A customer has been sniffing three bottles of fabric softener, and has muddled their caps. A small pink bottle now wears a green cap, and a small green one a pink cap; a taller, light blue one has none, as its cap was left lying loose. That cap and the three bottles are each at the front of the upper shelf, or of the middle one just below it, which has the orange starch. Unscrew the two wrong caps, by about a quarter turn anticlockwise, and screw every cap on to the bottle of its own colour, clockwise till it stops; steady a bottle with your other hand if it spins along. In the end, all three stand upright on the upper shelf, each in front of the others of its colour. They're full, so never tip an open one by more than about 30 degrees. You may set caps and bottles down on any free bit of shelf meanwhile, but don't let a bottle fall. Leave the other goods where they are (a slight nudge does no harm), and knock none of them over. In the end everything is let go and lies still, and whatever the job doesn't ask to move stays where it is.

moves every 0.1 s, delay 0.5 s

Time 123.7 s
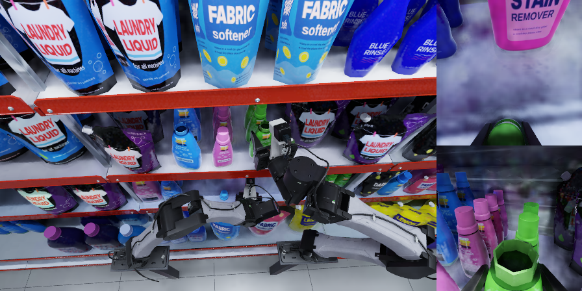C557 R524631346471502596596496529050 L523742345503564577600505492030

R502497499 L500503500
R501498499 L500503500
L500503500
L500503500
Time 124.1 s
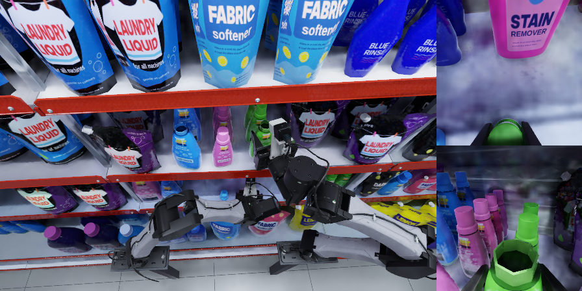C557 R524631346471502596596496529050 L524736345505563578600502492030

L500503500
L500503500
L500503500
L500503500
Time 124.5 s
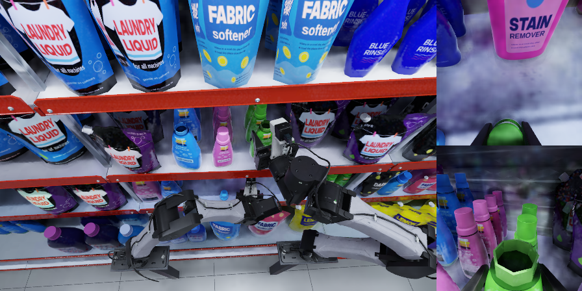C557 R524630346472502596596496528050 L524736345505563578600501492030

L500503500
L499494494
L499486489
L499476479
L499466471
L500458461501501498490
L499454458502503498490
L495460465503502499490
L490463467503504500490
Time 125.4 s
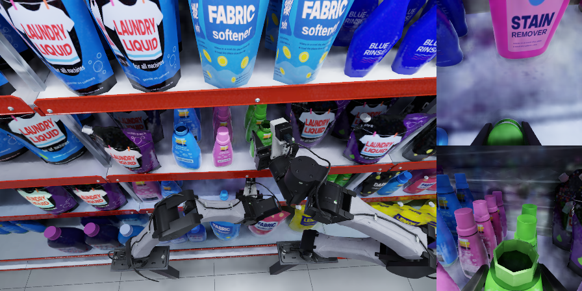C557 R524630346472502596596496528050 L523736344503564577600504492030

L487464468503506502490
L486462465503509502490
R502500494 L482462464503511503490
R503500487 L478465465503512504490
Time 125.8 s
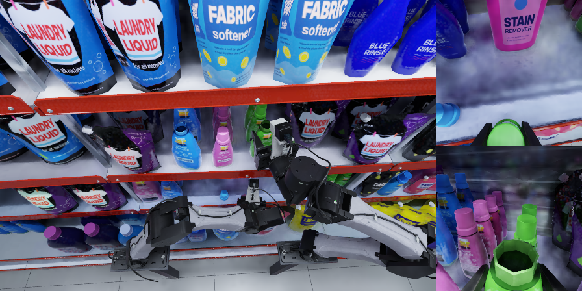C557 R524630346472502596596496528050 L525727332508565576599503487030

R505500482 L477467468503513506490
R510500481 L476467469502513506490
R513501482500504500490 L476467470502514506490
R513503482500504500490 L475468471501515505490
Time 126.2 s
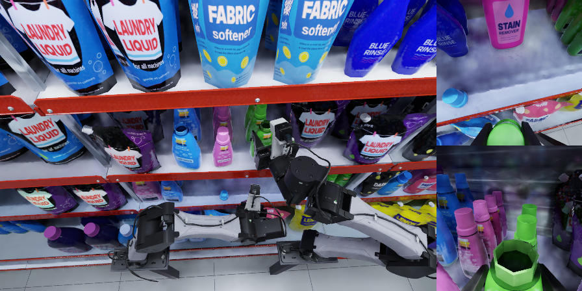C557 R524630346472502596596496528050 L524716322516564575598501479030

R512505481500505499490 L474470471501516506490
R512507481500505498490 L475471470500517506490
R512509481500505497490 L475472470500518506490
R508513481500502496490 L474474470500518506490
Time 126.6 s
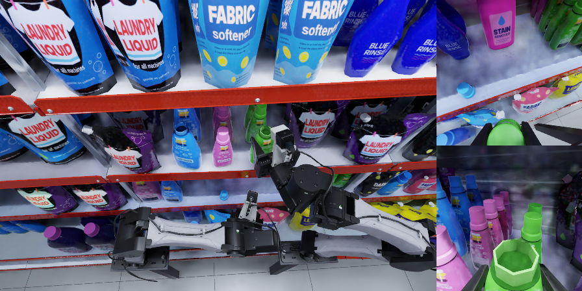C557 R524629339469501595595497531050 L520704312525564573594501467030

R503515481500500496490 L473474471500519505490
R500517480500497496490 L473475471501519505490
R492521484501493496490 L472475471501519505490
R487525488501490496490 L472476472501520505490
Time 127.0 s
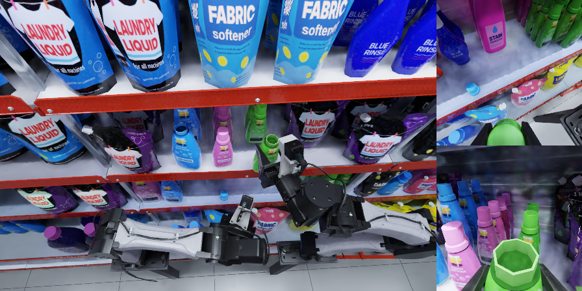C557 R526627331468499595595499532050 L514692304536563569588501453030

R482526491501488497490 L473476473501519504490
R475530486500485498490 L475474475500519502490
R468535481499482498490 L477473476500518501490
R464538478499481499490 L479473477500518500490
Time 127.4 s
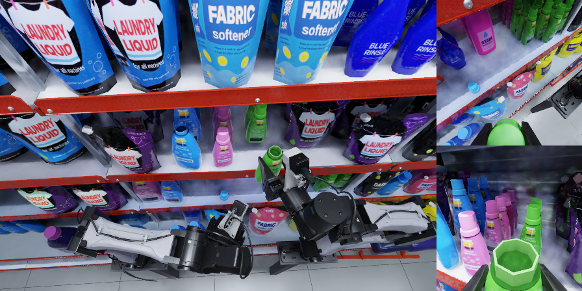C557 R526629323462500592592497538050 L508681296547563562579501439030

R465539475498482500490 L481476479500516500490
R467538474498485502490 L482479481500515500490
R470537473497486504490 L483481483500514500490
R478527480497490505490 L487486486500511500490
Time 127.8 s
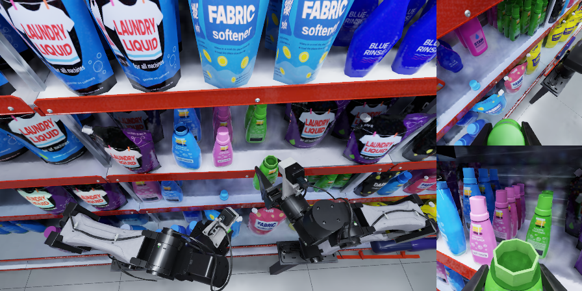C557 R522637321454501589588493546050 L500674289556563553567502426030

R479527481497490505490 L492491490500508500490
R477529479497489505490 L496495493500505500490
R473537475497486504490 L497498494499504500490
R478529479497488504490 L498497494499503500490
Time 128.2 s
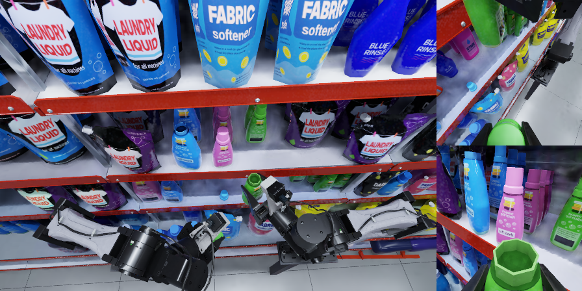C557 R513649313441503581580489559050 L495667284564563545557502418030

R478529478497488504490 L498497494499503499490
R477530476497487504490 L499496495499503499490
R475538472497486503490 L499497496499503499490
R479532477497488503490 L499497498
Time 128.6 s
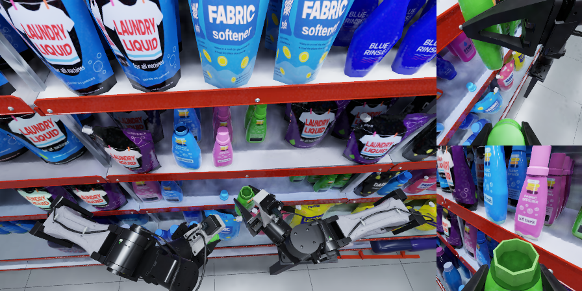C557 R509657308434502575575491566050 L493665283565563543553503415030

R481530477497488504490 L499497498
R484528478497488505490 L500498499
R485527478496488505490
R486525479497489504490
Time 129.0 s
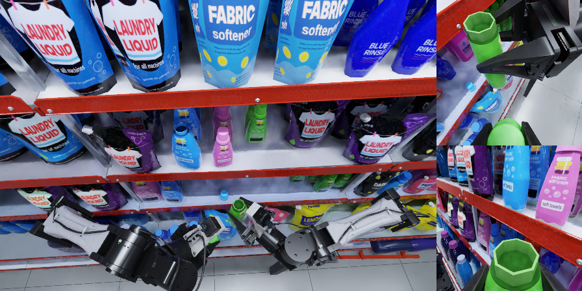C557 R503665302427503568568491573050 L493665282565563542552503414030

R490516485497491504490
R492515487497492504490
R493514488497493503490
R493517488498493502490
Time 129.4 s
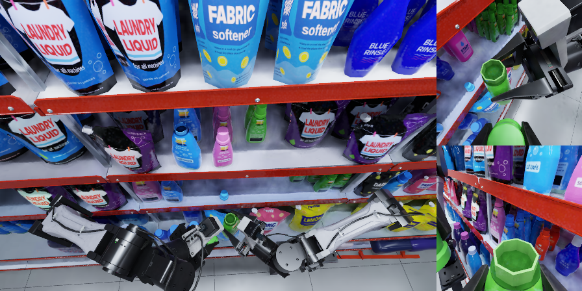C557 R498675296421503561561490579050 L493665282566563540551502414030

R494517488498493501490
R495516490498493502490
R495515490498493502490
R495515490498493502490
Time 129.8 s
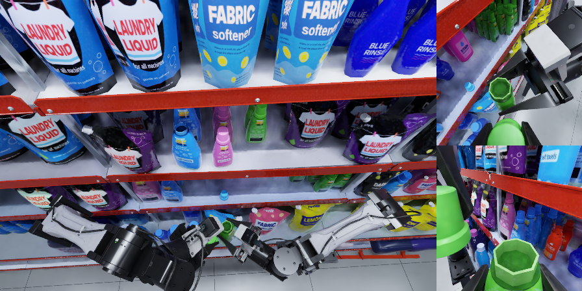C557 R496678292418502557557492582050 L493665282566563540550502414030

R495515490498494501490
R496512491498494501490
R497510493498495501490
R499509495498496501490
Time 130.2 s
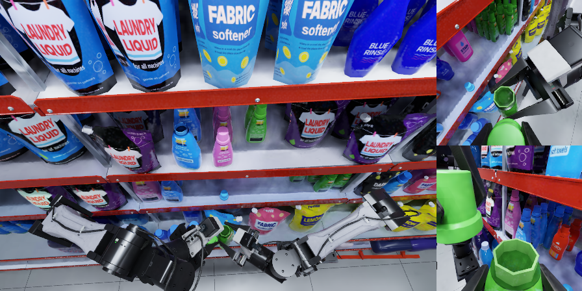C557 R495681290416502554554492584050 L493665282566563540550502414030

R499510496498497501490
R499510496498497501490
R499508497498497501490
R499503497
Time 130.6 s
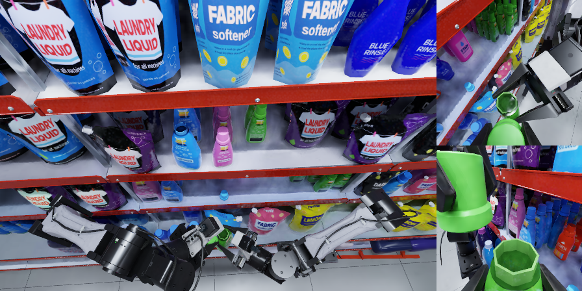C557 R494682289414502552551492586050 L493665282566563540550502414030

hold
hold
hold
hold
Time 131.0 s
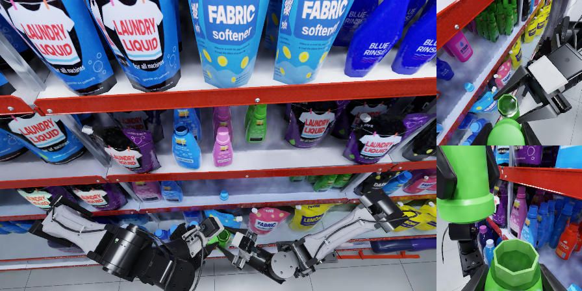C557 R494684288413503550550493587050 L493664282567563540550502414030

hold
hold
hold
L504502503501500497507
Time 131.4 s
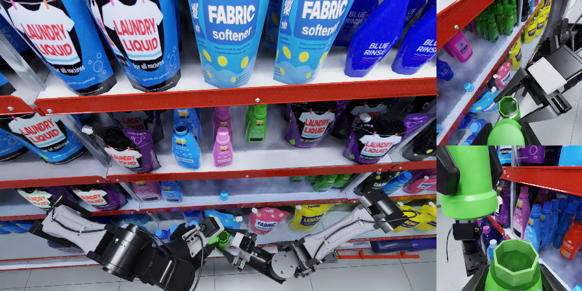C557 R493684287413502549548495587050 L493664282567563540550502414030

L509504506503500494500
L513508508504500492500
L515510512506499491500
L515507511508499489500
L513504510509498487500
L510500509508497489500
L508498508506497492500
